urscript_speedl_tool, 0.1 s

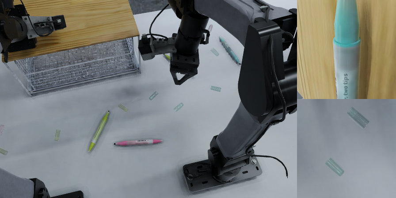R 78 568 409, -13 98 -12, 6 12 99, 60. L -331 503 506, -19 68 71, 16 73 -66, 12. Camera 703, 0 87 50, 100 0 0

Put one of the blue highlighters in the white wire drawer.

speedl(in_tool([0.000, 0.000, 0.000, 0.00, -0.02, 0.03]), a=5) # right
rq_move(89) # right
speedl(in_tool([0.000, 0.000, 0.000, 0.00, 0.00, 0.00]), a=5) # left
rq_move(255) # left
